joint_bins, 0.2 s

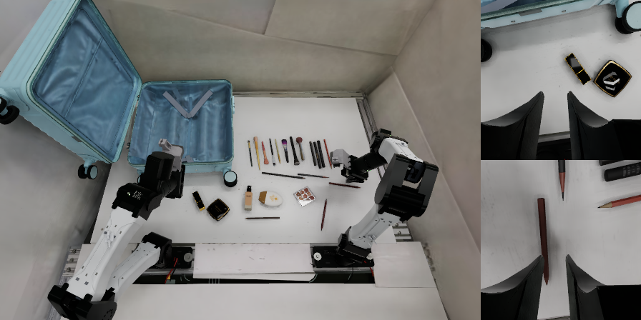R joints -22 101 64 -57 -25 -104, 288 -378 49, 10 42 -90, 99 -16 3, 26. L joints -22 44 49 -53 -8 -8, 197 248 187, 66 -11 -75, -18 -98 -1, 28. Camera -168 40 965, 51 0 -86, -1 -100 0

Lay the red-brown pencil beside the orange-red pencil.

128 130 125 133 128 128 70 128 128 128 128 128 128 75
